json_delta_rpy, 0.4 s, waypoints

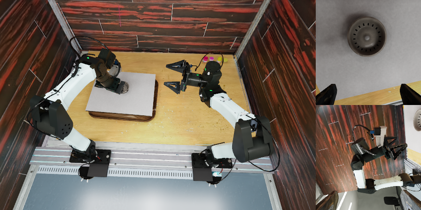R 289 -64 323, 15 99 2, -22 5 -97, 90. L 311 206 179, 24 -8 -97, -31 -95 0, 90. Camera -190 -31 886, 50 1 -86, 3 -100 1

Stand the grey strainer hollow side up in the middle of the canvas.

{"right": {"position": {"x": 0.0, "y": 0.1, "z": 0.0}, "rotation": {"roll": -0.1, "pitch": 0.0, "yaw": 0.0}, "grip": 1.00}, "left": {"position": {"x": -1.1, "y": 0.2, "z": 2.1}, "rotation": {"roll": -0.1, "pitch": -0.2, "yaw": 0.0}, "grip": 1.00}}
